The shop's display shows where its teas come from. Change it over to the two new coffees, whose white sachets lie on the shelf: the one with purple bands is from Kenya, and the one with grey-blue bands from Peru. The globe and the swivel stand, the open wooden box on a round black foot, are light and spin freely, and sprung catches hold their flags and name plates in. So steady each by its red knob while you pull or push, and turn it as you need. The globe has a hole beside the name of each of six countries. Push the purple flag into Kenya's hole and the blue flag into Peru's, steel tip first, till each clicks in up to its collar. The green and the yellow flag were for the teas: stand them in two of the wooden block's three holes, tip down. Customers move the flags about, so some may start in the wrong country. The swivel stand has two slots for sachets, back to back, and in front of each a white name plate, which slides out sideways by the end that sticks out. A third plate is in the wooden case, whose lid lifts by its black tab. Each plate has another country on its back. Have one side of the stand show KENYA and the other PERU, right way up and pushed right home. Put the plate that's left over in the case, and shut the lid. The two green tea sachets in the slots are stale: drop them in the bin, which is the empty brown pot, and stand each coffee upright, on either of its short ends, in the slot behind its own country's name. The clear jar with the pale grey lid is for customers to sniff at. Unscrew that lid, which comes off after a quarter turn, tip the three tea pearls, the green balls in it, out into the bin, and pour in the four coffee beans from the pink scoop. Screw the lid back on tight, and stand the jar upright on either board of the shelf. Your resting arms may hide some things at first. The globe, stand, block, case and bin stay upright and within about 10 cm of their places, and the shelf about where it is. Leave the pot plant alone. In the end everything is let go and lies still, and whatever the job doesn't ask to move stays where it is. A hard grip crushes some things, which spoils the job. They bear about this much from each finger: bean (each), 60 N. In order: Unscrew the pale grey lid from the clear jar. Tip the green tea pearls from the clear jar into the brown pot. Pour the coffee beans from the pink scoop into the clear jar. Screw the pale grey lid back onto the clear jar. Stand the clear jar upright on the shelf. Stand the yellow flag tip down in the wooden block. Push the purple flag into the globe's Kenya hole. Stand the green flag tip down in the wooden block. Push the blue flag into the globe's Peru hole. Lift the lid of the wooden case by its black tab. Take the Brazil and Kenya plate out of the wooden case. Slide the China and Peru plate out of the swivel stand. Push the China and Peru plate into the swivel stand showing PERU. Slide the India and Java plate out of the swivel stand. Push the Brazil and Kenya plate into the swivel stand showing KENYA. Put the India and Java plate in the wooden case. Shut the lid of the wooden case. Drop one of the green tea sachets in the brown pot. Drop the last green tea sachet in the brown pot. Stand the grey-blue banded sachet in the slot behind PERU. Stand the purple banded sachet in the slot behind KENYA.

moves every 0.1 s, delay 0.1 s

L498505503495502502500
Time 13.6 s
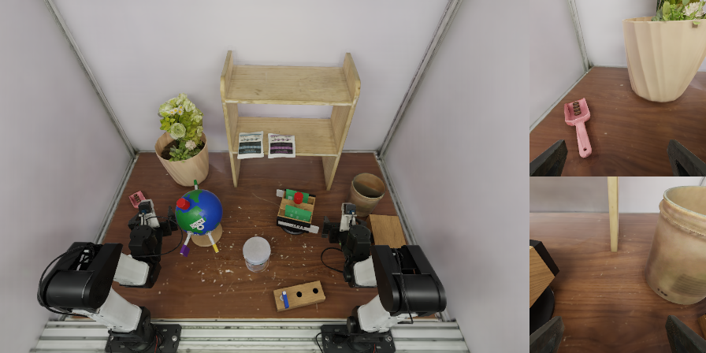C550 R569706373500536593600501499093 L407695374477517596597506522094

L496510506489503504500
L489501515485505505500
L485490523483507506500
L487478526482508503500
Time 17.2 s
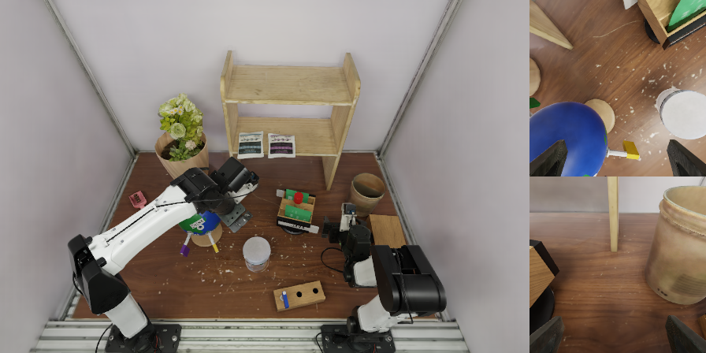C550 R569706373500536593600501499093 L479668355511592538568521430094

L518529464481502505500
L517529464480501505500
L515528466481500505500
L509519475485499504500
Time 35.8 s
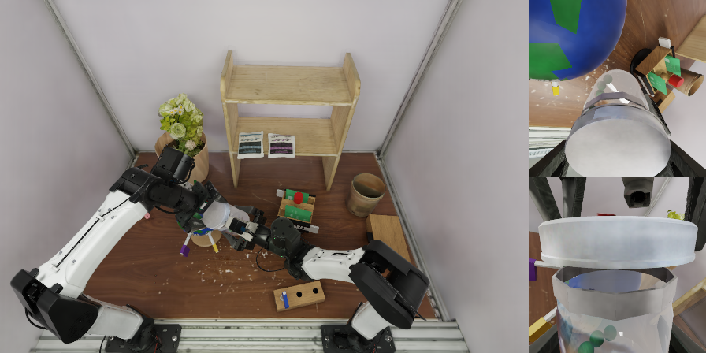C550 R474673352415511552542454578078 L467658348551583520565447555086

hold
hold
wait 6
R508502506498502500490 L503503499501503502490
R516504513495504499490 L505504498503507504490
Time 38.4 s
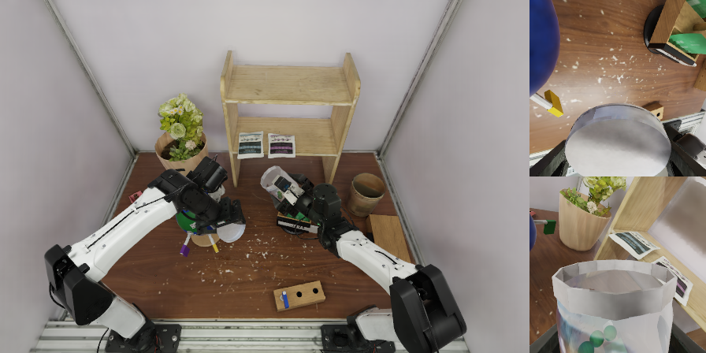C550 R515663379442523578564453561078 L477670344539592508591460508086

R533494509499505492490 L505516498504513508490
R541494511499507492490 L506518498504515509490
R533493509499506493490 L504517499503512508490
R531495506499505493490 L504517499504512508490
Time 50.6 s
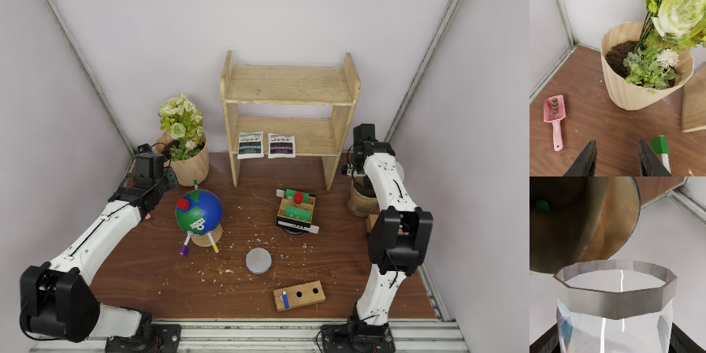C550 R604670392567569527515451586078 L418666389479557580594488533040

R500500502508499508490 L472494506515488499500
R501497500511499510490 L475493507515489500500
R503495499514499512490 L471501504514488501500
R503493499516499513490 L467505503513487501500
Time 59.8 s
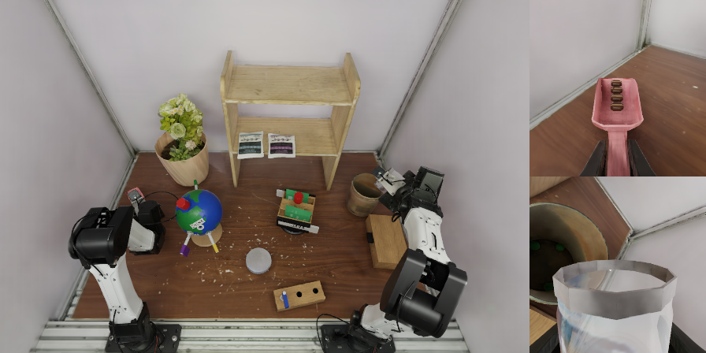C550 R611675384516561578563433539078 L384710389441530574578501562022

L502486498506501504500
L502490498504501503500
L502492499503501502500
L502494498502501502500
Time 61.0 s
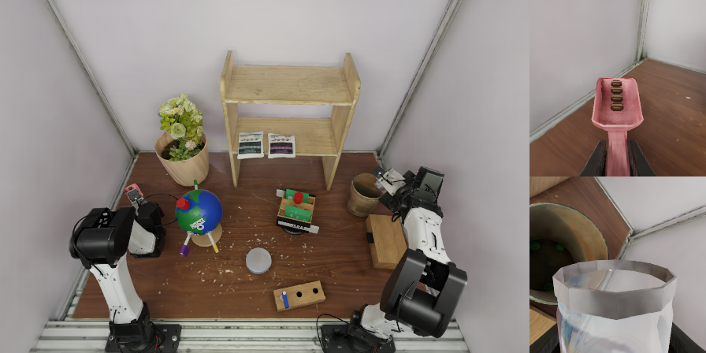C550 R611675384516561578563433539078 L384706388440523576579502562022

R489502494497498504490 L502494496
R477504487494496507490 L503488492499499502500
R464502480492493511490 L507480486
R455497476492491514490 L510476484498499503500
R448494474492489516490 L511477481496500502500
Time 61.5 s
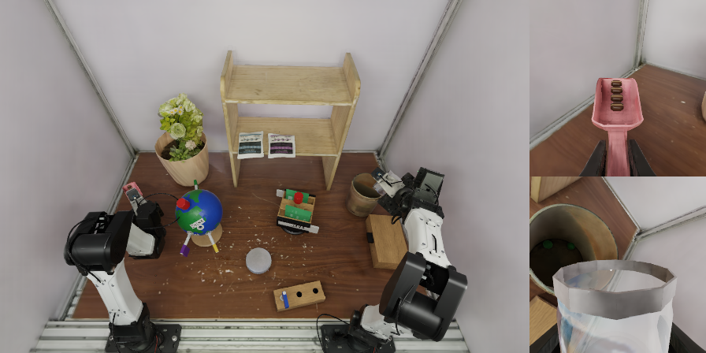C550 R608675381512565575566438543078 L386700386440521577579501562022

R455497479493491514490 L507487485495499502500
R454502479493490514490 L508489483493500501500
R451504478492490515490 L510490480491501501500
R446503476491489517490 L514485476491502501500
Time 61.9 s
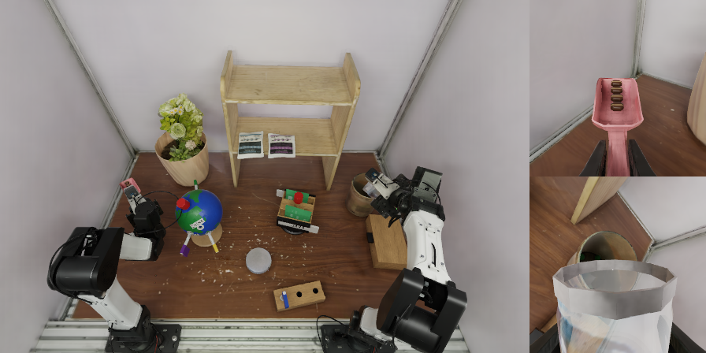C550 R597672376499568573568447550078 L390691382440518578579501561022

R457502480493491514490 L509491483492501501500
R457502480493491514490 L510493482491501501500
R455503480493490515490 L512496480490502501500
R448502478492488517490 L517487476491503501500
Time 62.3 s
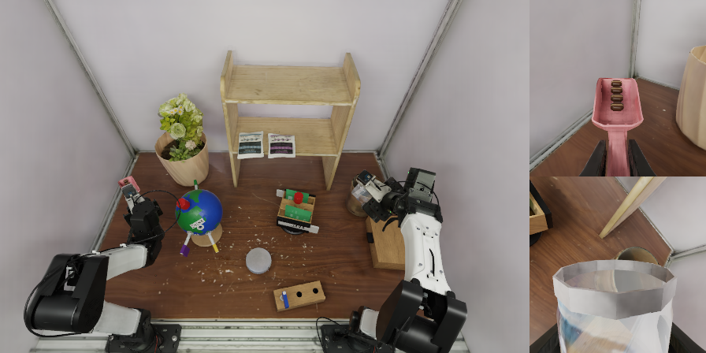C550 R586672372487571570570457557078 L394682377442518579581503559022

R446502476492487518490 L519481475494503500500
R447503475491487518490 L519484474493503500500
R447504474491487518490 L520487475492503501500
R447505473491486518490 L522486476493503501500
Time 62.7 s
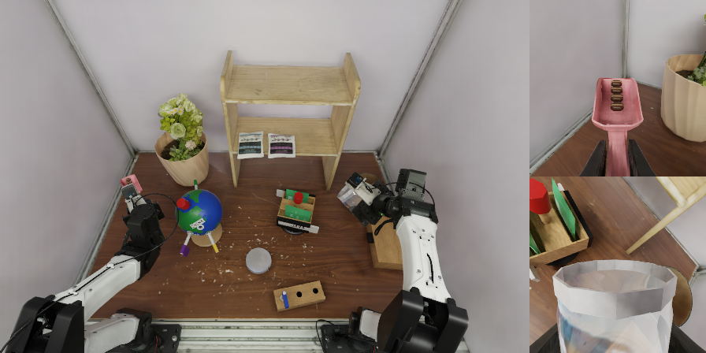C550 R573671367470571564568469566078 L401672369447518583584503553022

R448506473491486518490 L524483478494504501500
R448509472490485518490 L524480478495504501500
R449513471490485517490 L524480477496505501500
R450514470490484517490 L525481477496505501500
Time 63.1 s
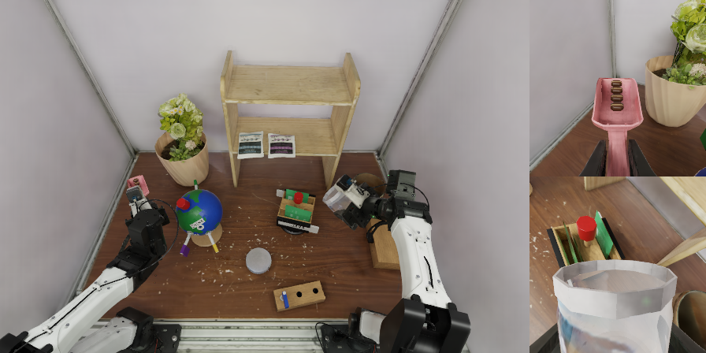C550 R560670363454568557563479575078 L411664362454518587589504546022

R451513470490484517490 L525483477497506501500
R453512471491483516490 L526484476497507501500
R454512471492483516490 L526485475497508501500
R455513472493483516490 L526484475498509501500
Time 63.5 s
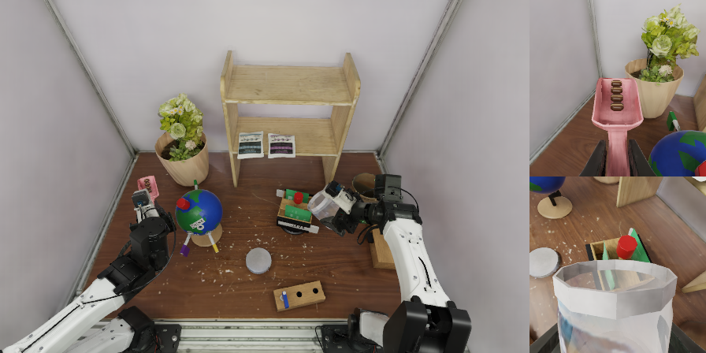C550 R548673358439564546553490584078 L422658355465517592594504535022

R456513473494482515490 L526486475498510500500
R457512475496481515490 L527489474498511500500
R459512477497481515490 L527490474498511501500
R461515477498481514490 L527494473499512500500
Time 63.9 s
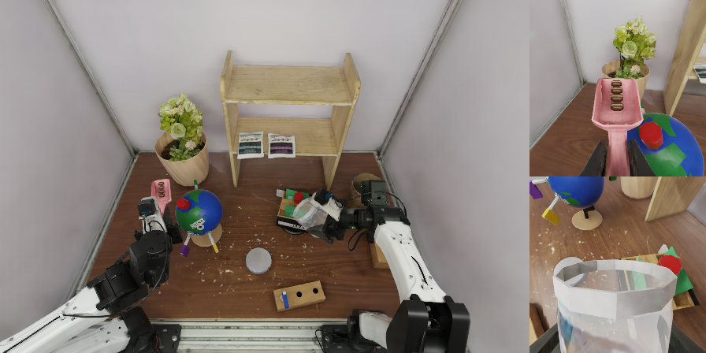C550 R536675352426558534540497592078 L434652346482517597598501518022

R461517477498480514490 L527498473499512500500
R463516477499481513490 L524501474500512500500
R464515477501480513490 L523504474500512500500
R466515476502480513490 L523508474500512499500
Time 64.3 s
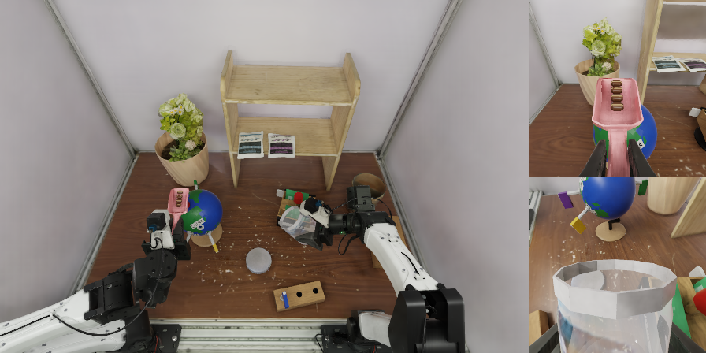C550 R526680348416550522525500597078 L445651337501516599600500499022

R467515476503480513490 L523513474500512500500
R468516475503480512490 L522521474500511501500
R469515475504481512490 L520525473500511501500
R470515475505481512490 L519526473500511501500
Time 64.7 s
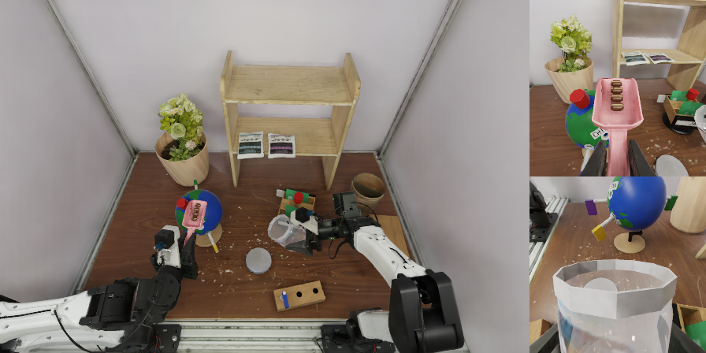C550 R517684344409541509509497600078 L455654328520516597598497480022

R471515474506481512490 L518527473500510501500
R472514473507481512490 L517528474500510501500
R474514473507481511490 L517529473500510501500
R475514473508482511490 L515530473500511501500
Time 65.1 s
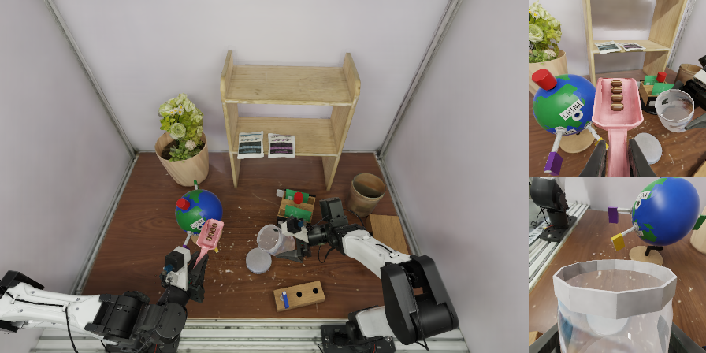C550 R508688339406533497493489599078 L463662317537516592593496463022

R476514472508482511490 L514528472500511501500
R478515471508483510490 L513528472500511500500
R485510477505487508490 L508518482501506500500
R488509478503488507490 L505517484501505500500
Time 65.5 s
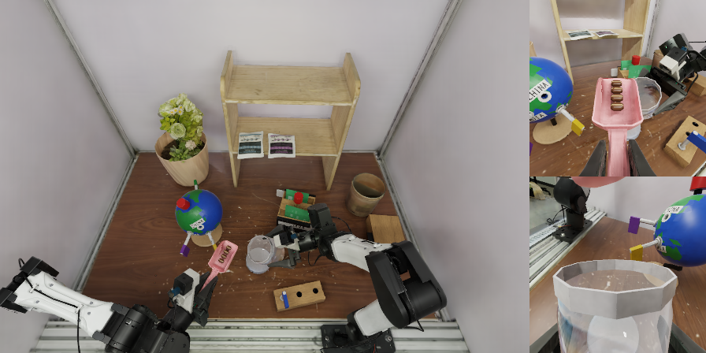C550 R501692334405526486480478595078 L469671307552517584585497448022

R490509478502489506490 L504514486501505500500
R490513475500489505490 L504516484502506500500
R492514475498490503490 L503516486502505501500
R494512478498491503490 L503512489502503501500
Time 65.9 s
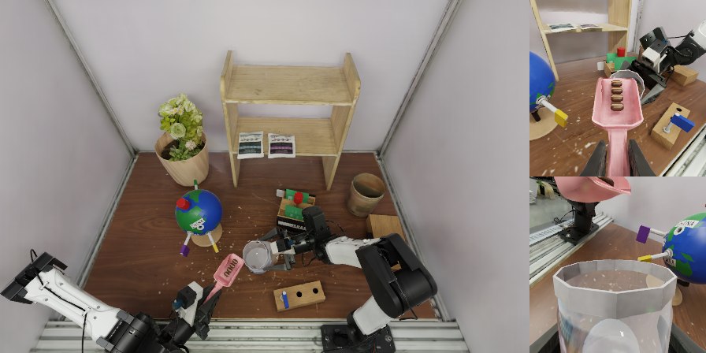C550 R497694331404522481474470592078 L471676301559518579580496441022

R495510480497492502490 L502509492502502501500
R498511480496493501490 L500508495503501501500
R499512479494494500490 L499508497503501502500
R500514478493494499490 L499507497503501503500
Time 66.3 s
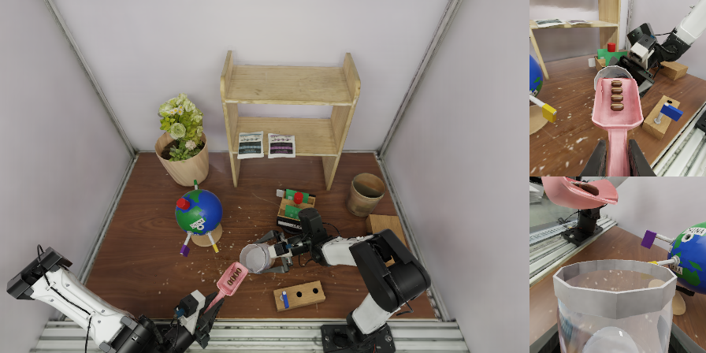C550 R495694330405521478471466590078 L473679298563518576577496437022

R500515478492494499490 L499507496504501504500
R500515478492494498490 L499508495504501504500
R501513480492495498490 L498507498504500504500
R502512481493495498490 L497505501504499503500
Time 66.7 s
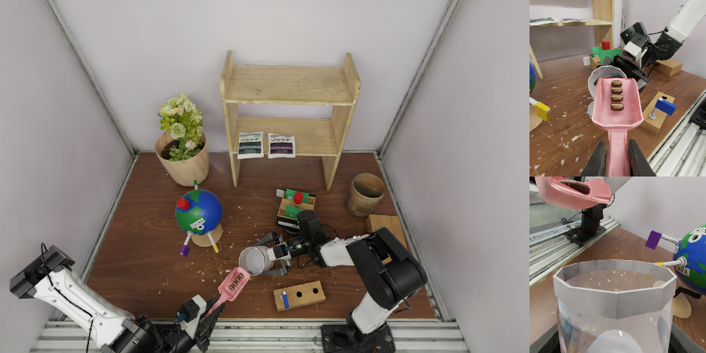C550 R494696328405521476470466589078 L473681295565518573575497434022

R502511482493496498490 L496503504504498503500
R503511483493496498490 L496503504504498503500
R503511483493496498490 L496502504504498502500
R503511483493496498490 L496502504504498502500
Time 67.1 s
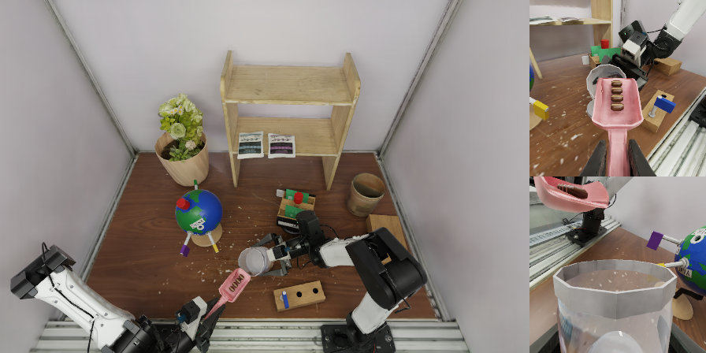C550 R494696328405521475469467589078 L473681295566518573575498434022

R503510485493496499490 L496502503503498502500
R502507489495497499490 L498500502502499502500
R501503495497498500490
R500499498
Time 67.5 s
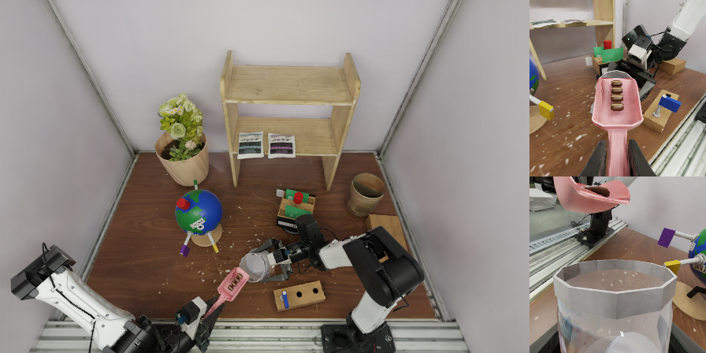C550 R495699324406520471466473590078 L473682296564517575576501435022

hold
hold
L501498499
L501498499
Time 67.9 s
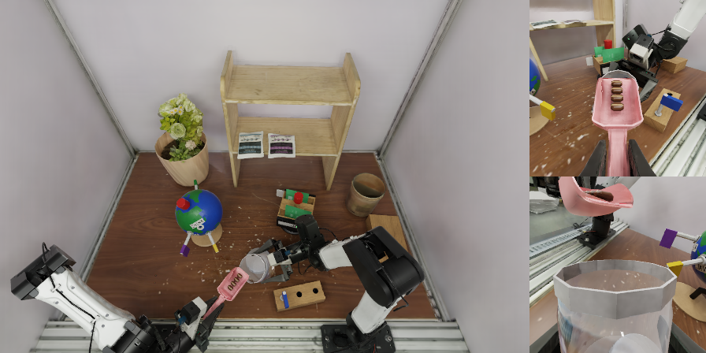C550 R495699323407520470465473590078 L472682296564517575576502435022

L501498499
L501498499
L501498499
hold
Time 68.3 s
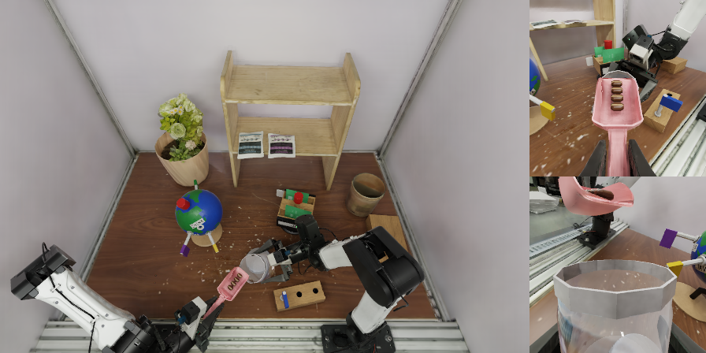C550 R495699323407520470465473590078 L472682296564517575576501435022

hold
hold
hold
L504500500500501499500
L509499500499502498500
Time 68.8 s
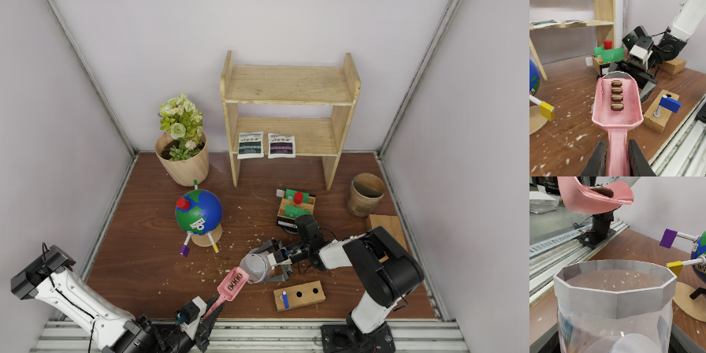C550 R495699323407520470465473590078 L473682296564517575576501435022

L512503505
L513511510500503500500
L511520513499503505500
L509523511497504507500
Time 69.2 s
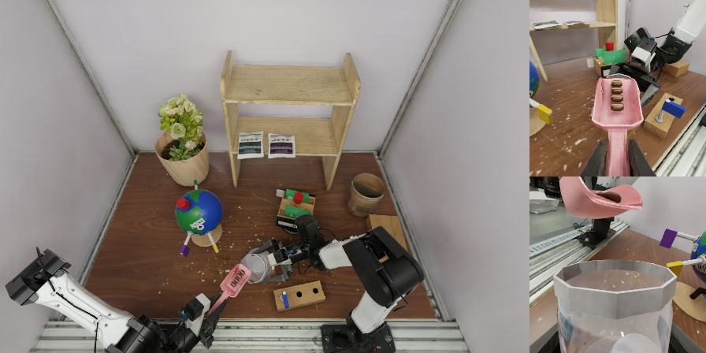C550 R495699323407520470465473590078 L474683299562516576577501437022

L503517505492504512500
L497516500488505517500
L496509496486505517500
L496506496485503515500
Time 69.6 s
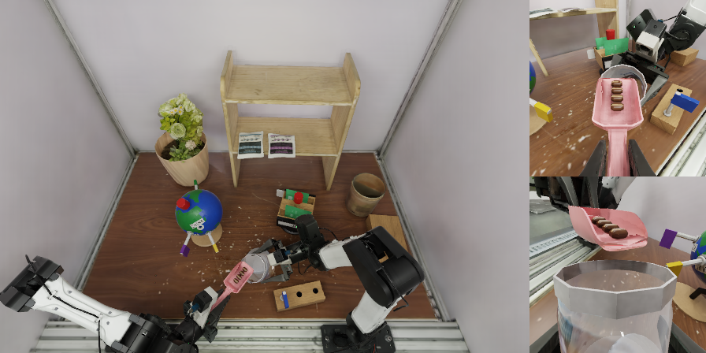C550 R495699323407520470465473590078 L476685301561526575577504436022

L494509496486503515500
L493510496486503515500
L495504496483503517500
L498498495479503518500
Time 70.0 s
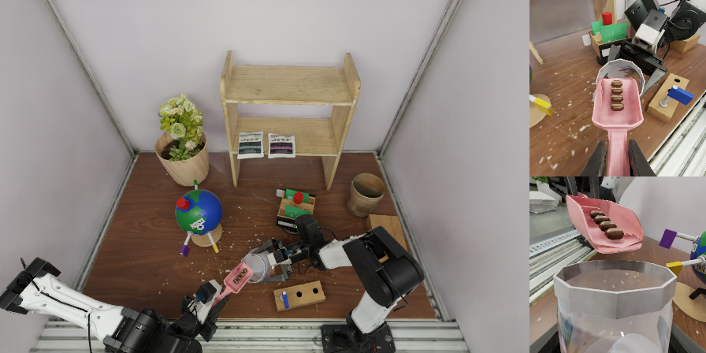C550 R495698323407520470465473590078 L475682301558541570576504435022

L500495495476503520500
L499498494475504521500
L497501494475504523500
L496502493474505523500
